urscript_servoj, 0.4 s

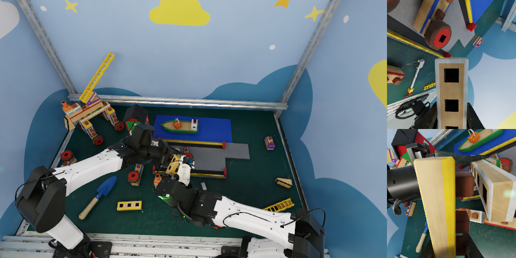R joints 70 73 55 -21 33 68, 214 1 205, 74 41 -54, 2 -81 -58, 27. L joints -35 95 66 -11 34 -97, 321 -25 172, 21 -82 -53, 63 -30 72, 31. Camera -115 -76 901, 62 -1 -78, 3 -100 3
servoj([1.2247, 1.2808, 0.9517, -0.3636, 0.5761, 1.1954]) # right
rq_move(181) # right
servoj([-0.6039, 1.6604, 1.1504, -0.1848, 0.6002, -1.6872]) # left
rq_move(169) # left

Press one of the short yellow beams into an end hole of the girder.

servoj([1.1992, 1.2748, 0.9007, -0.2488, 0.6085, 1.1943]) # right
rq_move(255) # right
servoj([-0.6043, 1.6604, 1.1537, -0.1915, 0.6112, -1.6891]) # left
rq_move(255) # left
